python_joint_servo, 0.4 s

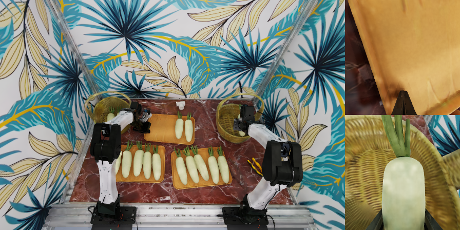R joints -4 101 67 -17 16 2, 453 -381 95, 57 -32 -76, -26 -95 20, 49. L joints -7 125 92 -44 22 8, 450 184 17, 15 -40 -90, -33 -88 34, 0. Camera -100 37 889, 62 0 -79, 0 -100 1
right.servo_j([-0.069, 1.766, 1.167, -0.292, 0.284, 0.032])
right.gripper.move(0.049)
left.servo_j([-0.118, 2.184, 1.602, -0.767, 0.392, 0.148])
left.gripper.move(0.000)

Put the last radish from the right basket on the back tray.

right.servo_j([-0.040, 1.554, 1.211, -0.505, 0.158, 0.222])
right.gripper.move(0.028)
left.servo_j([-0.117, 2.215, 1.567, -0.774, 0.365, 0.145])
